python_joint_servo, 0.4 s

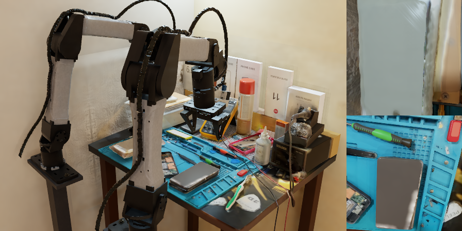R joints 20 95 83 -71 1 10, 308 -120 151, 14 3 -99, 17 -98 0, 85. L joints -2 102 91 -60 -16 3, 405 263 162, 32 27 -91, 0 -96 -28, 44. Camera -397 -781 592, 61 70 -38, 75 -66 0
right.servo_j([0.357, 1.650, 1.451, -1.231, 0.024, 0.180])
right.gripper.move(0.085)
left.servo_j([-0.036, 1.789, 1.584, -1.044, -0.281, 0.060])
left.gripper.move(0.044)

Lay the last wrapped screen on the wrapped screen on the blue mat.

right.gripper.move(0.084)
left.servo_j([-0.065, 1.743, 1.574, -1.183, -0.344, 0.021])
